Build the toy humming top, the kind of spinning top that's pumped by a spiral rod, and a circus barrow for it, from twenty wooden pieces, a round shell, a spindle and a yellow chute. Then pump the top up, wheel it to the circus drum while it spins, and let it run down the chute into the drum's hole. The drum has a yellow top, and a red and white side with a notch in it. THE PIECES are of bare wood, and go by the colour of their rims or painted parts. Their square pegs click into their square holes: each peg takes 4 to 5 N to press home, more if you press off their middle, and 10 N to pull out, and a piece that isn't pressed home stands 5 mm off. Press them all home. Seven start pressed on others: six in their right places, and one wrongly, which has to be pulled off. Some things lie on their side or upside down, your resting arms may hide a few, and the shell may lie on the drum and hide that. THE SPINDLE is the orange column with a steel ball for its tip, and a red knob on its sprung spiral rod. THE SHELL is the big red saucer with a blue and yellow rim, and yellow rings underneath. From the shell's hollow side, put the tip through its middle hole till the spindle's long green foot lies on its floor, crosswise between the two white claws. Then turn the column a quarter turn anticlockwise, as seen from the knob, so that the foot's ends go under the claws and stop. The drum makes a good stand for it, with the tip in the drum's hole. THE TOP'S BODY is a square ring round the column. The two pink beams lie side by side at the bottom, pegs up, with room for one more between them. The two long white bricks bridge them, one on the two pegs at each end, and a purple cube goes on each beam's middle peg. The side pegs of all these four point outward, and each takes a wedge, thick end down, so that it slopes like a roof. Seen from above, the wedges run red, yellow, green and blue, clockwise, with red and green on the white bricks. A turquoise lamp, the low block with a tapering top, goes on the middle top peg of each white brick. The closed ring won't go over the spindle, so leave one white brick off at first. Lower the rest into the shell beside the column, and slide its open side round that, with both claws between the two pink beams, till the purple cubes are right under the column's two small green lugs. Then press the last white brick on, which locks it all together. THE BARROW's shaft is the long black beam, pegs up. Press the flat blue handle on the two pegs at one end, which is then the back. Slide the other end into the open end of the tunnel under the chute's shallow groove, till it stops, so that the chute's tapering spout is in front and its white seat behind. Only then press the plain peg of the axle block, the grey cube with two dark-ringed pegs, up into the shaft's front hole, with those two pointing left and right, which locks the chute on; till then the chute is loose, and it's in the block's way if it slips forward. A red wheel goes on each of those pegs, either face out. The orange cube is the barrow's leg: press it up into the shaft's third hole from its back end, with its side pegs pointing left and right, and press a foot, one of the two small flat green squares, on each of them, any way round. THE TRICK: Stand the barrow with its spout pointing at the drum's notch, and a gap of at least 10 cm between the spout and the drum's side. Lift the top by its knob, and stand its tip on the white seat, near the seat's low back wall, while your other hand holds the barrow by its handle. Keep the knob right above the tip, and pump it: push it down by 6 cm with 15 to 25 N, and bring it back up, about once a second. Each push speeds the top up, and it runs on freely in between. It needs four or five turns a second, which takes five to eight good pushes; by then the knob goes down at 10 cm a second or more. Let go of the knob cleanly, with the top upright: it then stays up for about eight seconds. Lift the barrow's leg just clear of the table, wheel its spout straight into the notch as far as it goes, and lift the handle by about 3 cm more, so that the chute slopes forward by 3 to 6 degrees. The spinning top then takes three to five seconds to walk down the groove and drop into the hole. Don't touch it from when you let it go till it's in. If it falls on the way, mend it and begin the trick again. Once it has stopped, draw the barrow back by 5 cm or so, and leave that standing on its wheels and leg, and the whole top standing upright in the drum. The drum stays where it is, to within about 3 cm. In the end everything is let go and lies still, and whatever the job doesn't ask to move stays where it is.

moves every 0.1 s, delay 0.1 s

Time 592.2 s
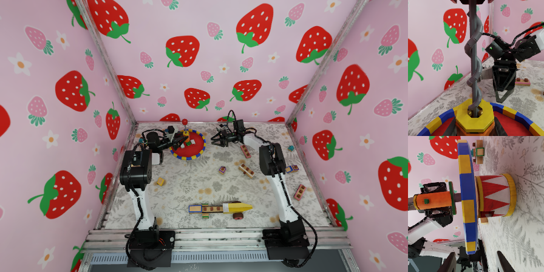C551 R513703405402515487515599502038 L477682399587499549549507413032

L499535499491498500490
L498535499491498500490
L498535499491498500490
L498535499491498500490
